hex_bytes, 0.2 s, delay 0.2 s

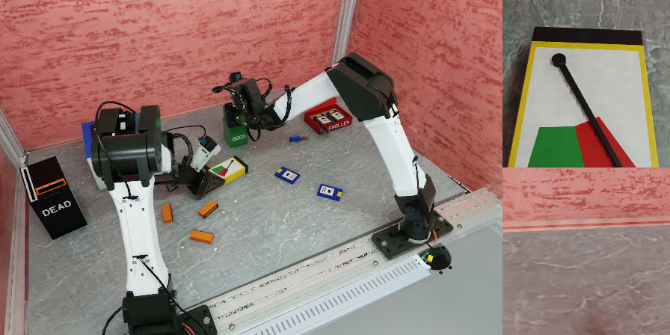R -60 590 921, -35 39 85, 92 1 38, 42. L -110 681 720, 65 55 52, 63 1 -78, 60. Camera 701, -1 67 74, 100 1 0

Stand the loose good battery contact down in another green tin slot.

80C7F480480988D82CA1080080080080080080076E
